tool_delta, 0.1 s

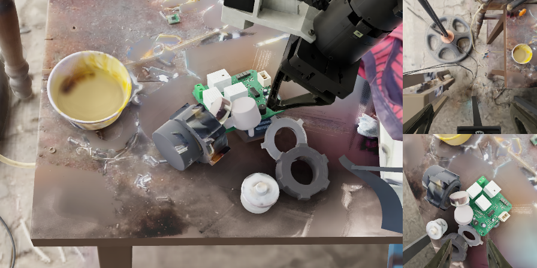R 142 623 363, -39 92 -8, 33 22 92, 43. L -292 407 264, -1 89 46, 100 -1 3, 93. Camera 712, 8 89 44, 100 -9 0

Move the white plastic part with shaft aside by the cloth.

R505492499505502499499
